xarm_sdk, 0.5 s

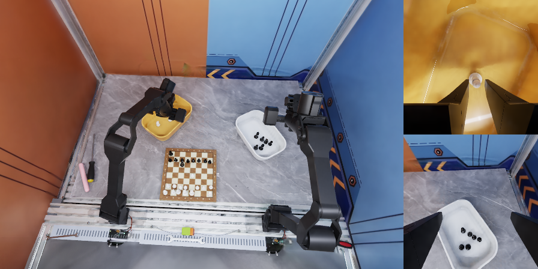R 355 -316 286, 76 -2 -65, -4 -100 -1, 86. L 471 157 40, 25 -7 -97, -25 -97 0, 20. Camera -105 -19 940, 47 1 -88, 5 -100 1
right.set_servo_cartesian([354.5, -316.3, 285.8, -179.3, -49.3, -2.7])
right.set_gripper_position(850)
left.set_servo_cartesian([470.9, 156.6, 39.7, 179.8, -15.0, -14.5])
left.set_gripper_position(196)

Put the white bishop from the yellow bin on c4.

right.set_servo_cartesian([354.5, -316.3, 285.9, -179.3, -49.3, -2.6])
left.set_servo_cartesian([472.5, 156.4, 35.7, 179.8, -15.0, -13.9])
left.set_gripper_position(26)
